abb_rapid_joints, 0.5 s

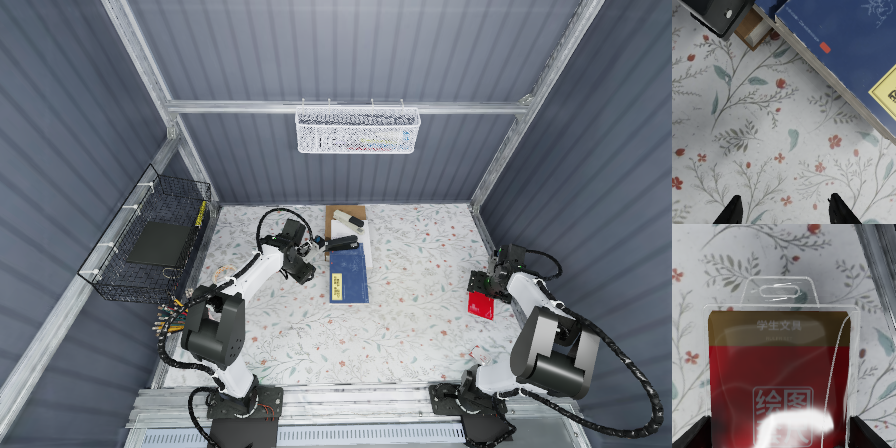R joints -23 86 51 -35 0 0, 297 -430 74, 32 -13 -94, -38 -92 0, 76. L joints -19 100 74 -47 10 25, 352 153 107, 23 -25 -94, -72 -69 1, 51. Camera -98 55 913, 63 -1 -78, -1 -100 0
T_ROB_R: MoveAbsJ [-23.2,85.6,51.5,-35.0,0.0,-0.5], vmax, fine, tool0;
T_ROB_R: g_MoveTo 76.1;
T_ROB_L: MoveAbsJ [-19.2,99.8,74.1,-46.9,9.9,25.1], vmax, fine, tool0;
T_ROB_L: g_MoveTo 51.3;

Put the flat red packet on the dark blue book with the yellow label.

T_ROB_R: MoveAbsJ [-19.4,83.3,50.0,-35.7,0.9,1.7], vmax, fine, tool0;
T_ROB_R: g_MoveTo 72.8;
T_ROB_L: g_MoveTo 52.2;
